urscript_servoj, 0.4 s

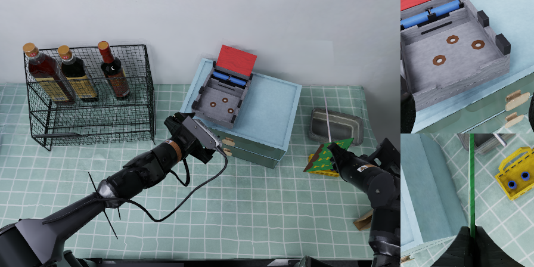R joints -24 57 -52 15 55 19, 257 -345 247, 58 1 -82, -58 -69 -42, 2. L joints -46 88 -61 33 8 -27, 342 -15 243, 68 -52 -51, -68 -71 -17, 80. Camera -1 1 937, 43 -1 -90, 0 -100 1
servoj([-0.4152, 0.9914, -0.9043, 0.2675, 0.9682, 0.3332]) # right
rq_move(250) # right
servoj([-0.7964, 1.5390, -1.0605, 0.5751, 0.1390, -0.4649]) # left
rq_move(51) # left

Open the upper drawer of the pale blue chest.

servoj([-0.6139, 1.0142, -0.8472, 0.1496, 0.9007, 0.2591]) # right
rq_move(255) # right
servoj([-0.8742, 1.6871, -1.2531, 0.5236, 0.3889, -0.6017]) # left
rq_move(50) # left
